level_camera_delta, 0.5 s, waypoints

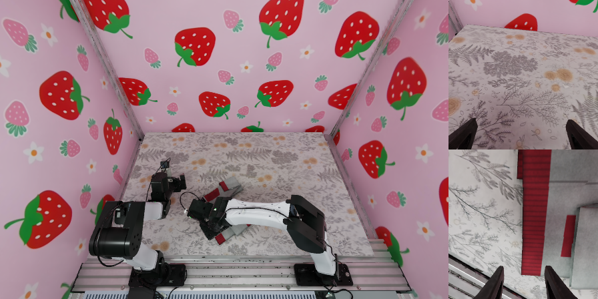R -49 832 281, -13 98 14, 82 3 57, 42. L -245 806 515, 1 47 88, 100 -8 3, 94. Camera 896, -1 77 64, 100 1 0

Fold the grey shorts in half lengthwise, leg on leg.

R512501491496502492501
